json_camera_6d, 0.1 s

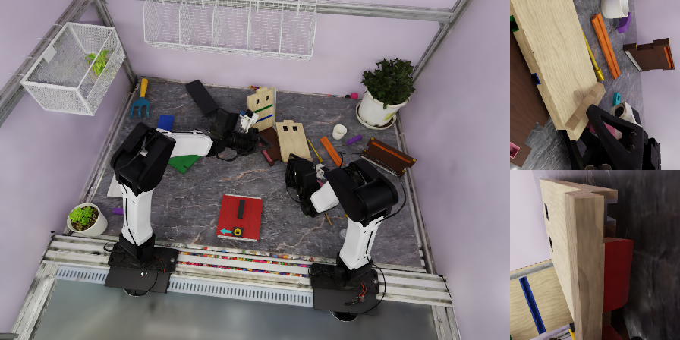R 132 -32 1007, -17 -57 80, -11 82 56, 38. L 44 -85 952, 88 10 47, 48 -26 -84, 0. Camera 888, 2 -50 -87
{"right": {"position": [0.132, -0.032, 1.007], "rotation": [0.980, -0.008, 0.197, -0.106, 0.821, 0.561], "gripper": 0.038}, "left": {"position": [0.044, -0.085, 0.952], "rotation": [-0.037, -0.961, 0.274, 0.482, -0.257, -0.838], "gripper": 0.000}}

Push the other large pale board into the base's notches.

{"right": {"position": [0.131, -0.035, 1.011], "rotation": [0.981, -0.017, 0.192, -0.097, 0.820, 0.564], "gripper": 0.038}, "left": {"position": [0.044, -0.084, 0.952], "rotation": [-0.036, -0.961, 0.275, 0.481, -0.257, -0.838], "gripper": 0.000}}
